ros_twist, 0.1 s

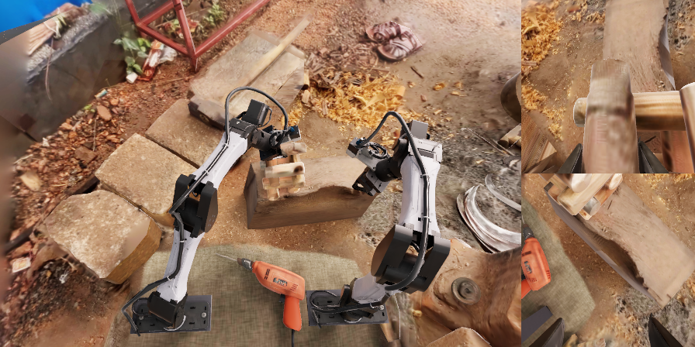R 327 -304 502, 28 33 -90, 73 -68 -1, 66. L 486 -91 423, 16 -64 -75, -99 -8 -14, 42. Camera -87 -8 1310, 48 -1 -88, -4 -100 -1

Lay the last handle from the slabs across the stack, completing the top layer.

right_twist: {linear: {x: 0.000, y: 0.000, z: 0.000}, angular: {x: 0.00, y: 0.00, z: 0.00}}
right_gripper: {position: 0.066}
left_twist: {linear: {x: 0.004, y: -0.002, z: 0.000}, angular: {x: 0.00, y: 0.00, z: 0.00}}
left_gripper: {position: 0.000}
